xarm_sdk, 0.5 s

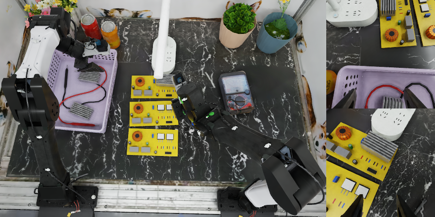R 341 -73 80, 61 28 -74, 47 -88 5, 46. L 466 218 116, 5 -62 -78, -100 2 -7, 63. Camera -2 -3 895, 35 -1 -94, 2 -100 2
right.set_servo_cartesian([341.0, -72.7, 80.0, 176.0, -42.2, 31.0])
right.set_gripper_position(426)
left.set_servo_cartesian([466.4, 217.8, 115.6, -174.6, -38.3, -94.4])
left.set_gripper_position(575)

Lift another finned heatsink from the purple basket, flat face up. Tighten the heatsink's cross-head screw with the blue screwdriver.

right.set_servo_cartesian([303.1, -103.1, 85.1, 178.3, -47.4, 0.3])
right.set_gripper_position(414)
left.set_servo_cartesian([448.5, 288.7, 97.4, -178.2, -40.4, -93.6])
left.set_gripper_position(584)
